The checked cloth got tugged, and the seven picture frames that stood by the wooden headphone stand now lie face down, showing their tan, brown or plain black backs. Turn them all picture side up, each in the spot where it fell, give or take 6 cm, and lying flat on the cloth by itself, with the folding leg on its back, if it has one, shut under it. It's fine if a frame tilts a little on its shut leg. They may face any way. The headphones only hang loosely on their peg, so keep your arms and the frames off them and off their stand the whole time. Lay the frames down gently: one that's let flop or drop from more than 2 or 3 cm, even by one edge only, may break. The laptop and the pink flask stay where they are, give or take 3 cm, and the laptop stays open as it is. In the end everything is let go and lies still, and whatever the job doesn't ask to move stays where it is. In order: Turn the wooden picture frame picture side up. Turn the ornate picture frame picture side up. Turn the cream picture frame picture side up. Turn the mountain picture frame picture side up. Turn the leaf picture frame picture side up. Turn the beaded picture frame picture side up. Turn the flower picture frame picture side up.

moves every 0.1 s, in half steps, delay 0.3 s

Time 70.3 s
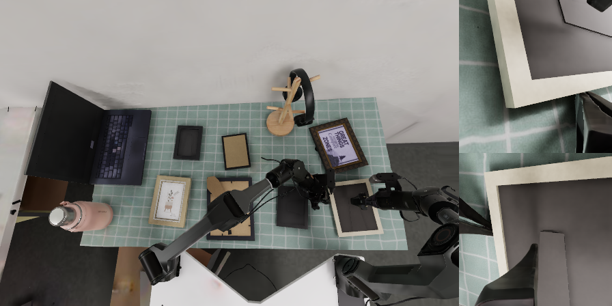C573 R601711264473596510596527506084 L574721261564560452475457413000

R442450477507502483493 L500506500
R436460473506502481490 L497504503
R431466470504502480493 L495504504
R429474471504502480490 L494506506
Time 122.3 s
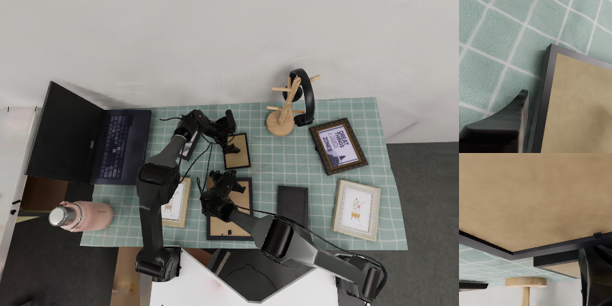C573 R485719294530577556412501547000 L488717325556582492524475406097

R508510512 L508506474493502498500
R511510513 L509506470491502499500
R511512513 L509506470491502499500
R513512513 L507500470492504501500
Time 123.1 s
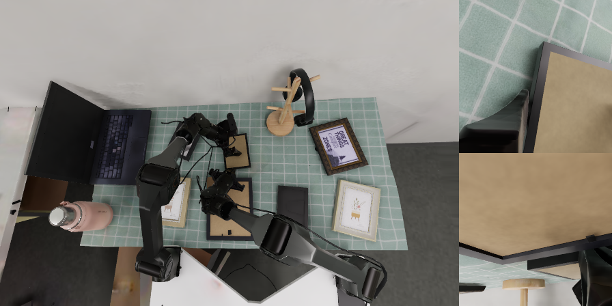C573 R484720295530577556412499548000 L489718323557582491523474406097

R513510508 L505494471491504499500
R513510508 L507494470491504499500
R513510508 L505494471489504499500
R513510508 L507494470489504499500
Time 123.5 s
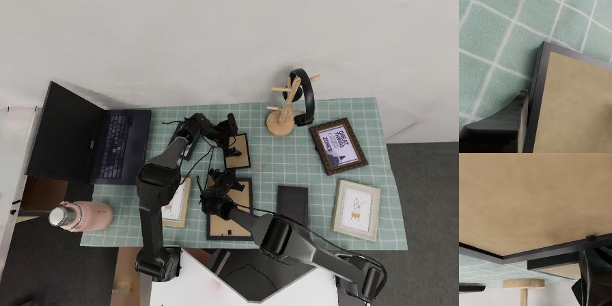C573 R484720295530577556412499547000 L489718323556583492523475406097

R513508506 L506494473491504499500
R513508506 L506496473491504499500
R513508506 L506500475489504499500
R513508506 L504506475489504499500
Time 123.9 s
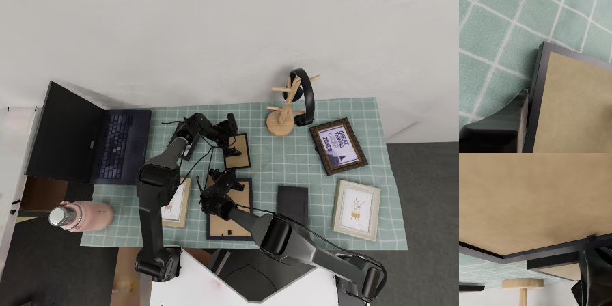C573 R484720295530577556412500547000 L489717323556583492523476406097

R513508508 L505506477489504499500
R513508506 L505506477492504501500
R513508506 L505506477492504501500
R513508506 L505506477491504499500
R513508506 L506506479491504499500
R513508506 L506506479492504501500
R513508508 L505506477492504501500
R513508508 L505506477491504499500
R513508506 L505506477492504501500
R513508506 L506506479492504501500
R516508511 L506504479492504501500
R522508516 L505502477492504503500
R521508514 L505494477494504506495
R521508512 L503488478494506508495
R521508512 L501478472496510514493
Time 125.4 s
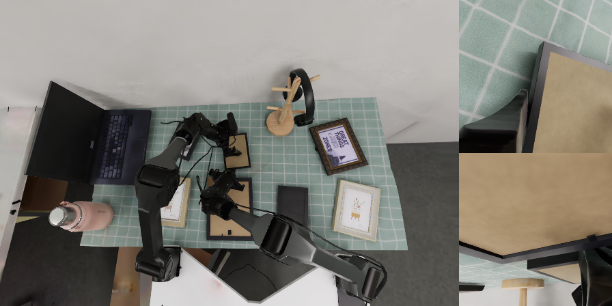C573 R484720295530577556412500547000 L489716323556583493523476406098

R522510510 L499472466497514518495
R521510508 L499460460500518525491
R521508506 L498452454501520529492
R522508503 L496450444502522533489
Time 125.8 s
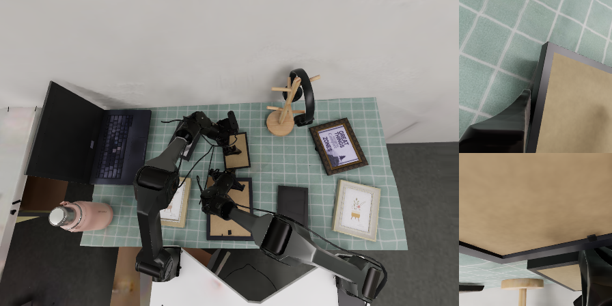C573 R484720295529577557411500546000 L489712323551586495524481405092

R520510498 L495452434503522535492
R520510496501504496500 L493460427504518537489
R516510492501504496500 L491468427504512539492
R515510489 L486480427507506540489
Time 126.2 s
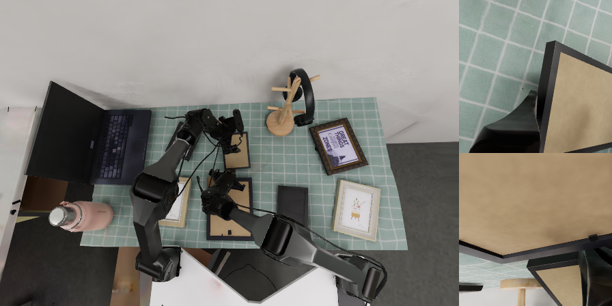C573 R484720295529577557411500545000 L489701320540592498517491402081

R513510487 L484488427507502540492
R512510485 L485496429511498539489
R510510484 L486500431512496536492
R510510484 L486508439513494534491
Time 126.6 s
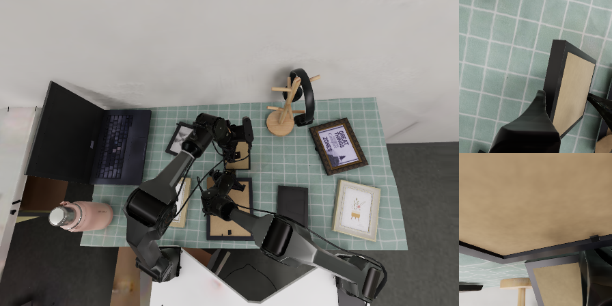C573 R484720295529577558411499545000 L490690308520598505509503400066

R509510482 L489514447512492530494
R510496478 L489522466520492521495
R511484471 L492528484528492514500
R511472465 L496528499534494508500
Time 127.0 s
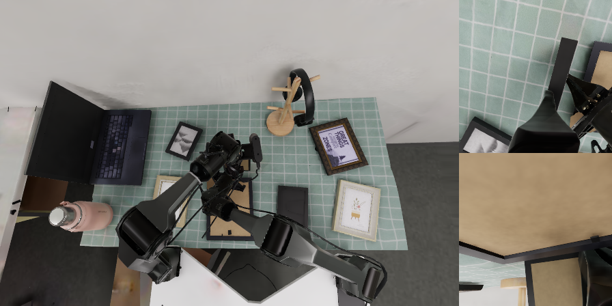C573 R484720295529576558411499546000 L489686296503599511508511401056

R508460461 L500528506537496505500
R493458452500500500500 L501528508537498503495
R479458444501496502500 L503526509532498500495
R470460442501494504500 L504526511525498498500
